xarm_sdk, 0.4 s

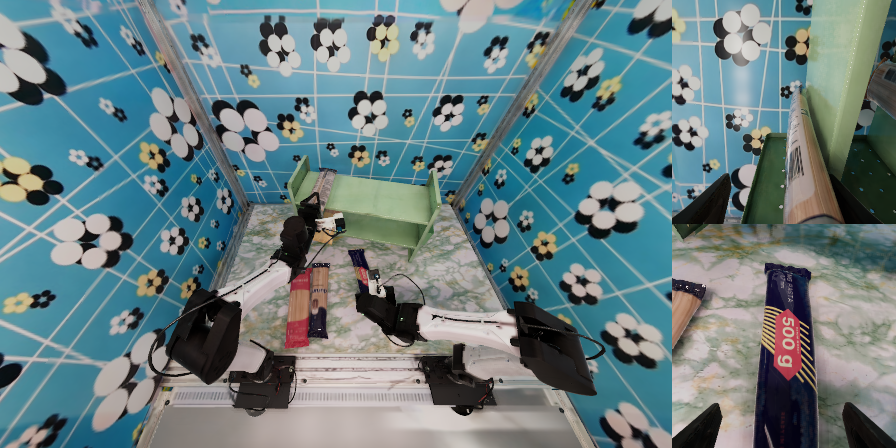R 225 -50 86, 75 15 -64, 21 -98 1, 87. L 449 138 311, 97 -22 6, 6 -3 -100, 68. Camera -45 66 794, 64 1 -77, 0 -100 -1
right.set_servo_cartesian([225.3, -49.6, 85.7, 179.3, -50.2, 12.4])
right.set_gripper_position(789)
left.set_servo_cartesian([449.3, 138.4, 311.1, -86.4, -0.9, -102.9])
left.set_gripper_position(617)

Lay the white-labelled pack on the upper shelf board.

right.set_servo_cartesian([228.3, -52.7, 27.5, 180.0, -49.9, 11.4])
left.set_servo_cartesian([416.7, 163.8, 295.2, -90.3, -0.5, -110.0])
left.set_gripper_position(712)
